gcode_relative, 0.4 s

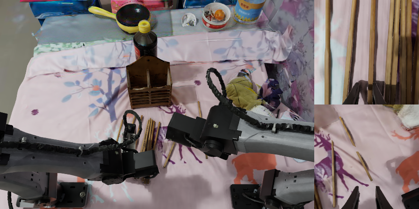R 142 -147 112, 38 -18 -91, -40 -92 2, 27. L 108 94 15, 40 -3 -91, -13 -99 -3, 21. Camera -89 -3 733, 48 1 -87, 1 -100 -1

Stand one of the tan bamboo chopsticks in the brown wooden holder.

T1 G91 G1 X0.0 Y0.0 Z0.0 A0.0 B0.0 C0.0 S26.5
T2 G91 G1 X0.1 Y1.1 Z-6.7 A0.3 B0.0 C0.1 S12.8
